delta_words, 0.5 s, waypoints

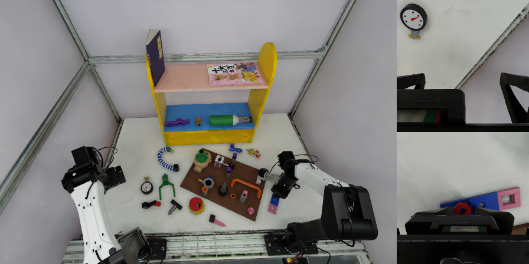R 367 851 341, 1 100 0, -66 1 -75, 42. L -362 661 304, -23 91 34, -87 -3 -50, 93. Camera 877, -1 76 65, 100 2 0

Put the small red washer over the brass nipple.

R down 9 ccw 1 close 1 L right 0 tipaway 0
